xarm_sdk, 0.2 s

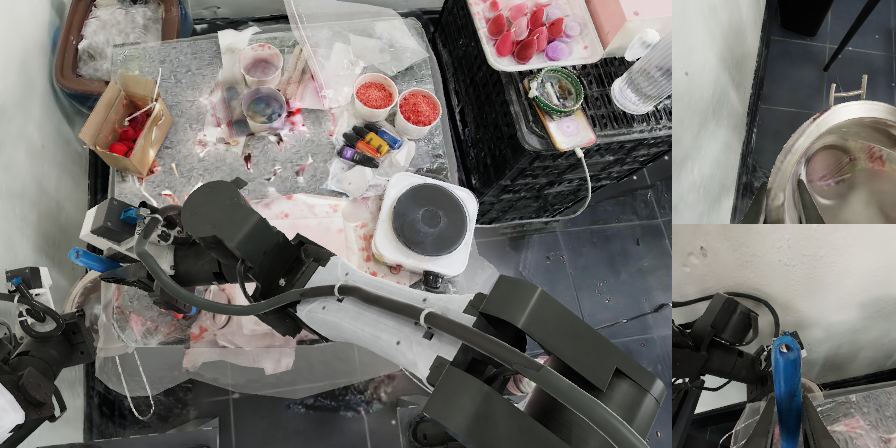R 244 210 149, 7 95 -29, 98 -12 -18, 17. L 221 346 -51, 58 6 -82, 14 -99 2, 19. Camera 118 1 682, 28 -8 -96, -10 -99 5
right.set_servo_cartesian([244.3, 209.9, 148.8, -148.5, -70.1, 52.9])
right.set_gripper_position(156)
left.set_servo_cartesian([221.3, 345.7, -51.3, 178.3, -35.3, 9.1])
left.set_gripper_position(173)

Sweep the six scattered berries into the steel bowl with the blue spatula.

right.set_servo_cartesian([245.3, 240.9, 160.6, -144.8, -71.2, 49.0])
right.set_gripper_position(0)
left.set_servo_cartesian([221.1, 345.6, -51.4, 178.3, -35.3, 9.1])
left.set_gripper_position(5)
